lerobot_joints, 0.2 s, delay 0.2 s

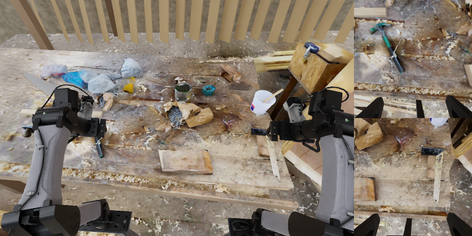R joints -14 75 99 -84 -7 -12, 273 -353 326, 49 1 -87, 1 -100 -1, 92. L joints 13 71 83 -73 6 9, 276 361 273, 47 2 -88, 5 -100 0, 85. Camera -104 24 852, 62 1 -78, 5 -100 2
{"right_j1.pos": -13.8, "right_j2.pos": 75.2, "right_j3.pos": 98.5, "right_j4.pos": -83.7, "right_j5.pos": -6.6, "right_j6.pos": -11.9, "right_grip.pos": 100, "left_j1.pos": 13.2, "left_j2.pos": 71.4, "left_j3.pos": 82.9, "left_j4.pos": -73.1, "left_j5.pos": 5.7, "left_j6.pos": 9.0, "left_grip.pos": 93}

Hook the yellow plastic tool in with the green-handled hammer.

{"right_j1.pos": -13.8, "right_j2.pos": 75.2, "right_j3.pos": 98.5, "right_j4.pos": -83.7, "right_j5.pos": -6.6, "right_j6.pos": -11.9, "right_grip.pos": 100, "left_j1.pos": 13.9, "left_j2.pos": 63.3, "left_j3.pos": 63.6, "left_j4.pos": -52.1, "left_j5.pos": 1.5, "left_j6.pos": 2.8, "left_grip.pos": 84}
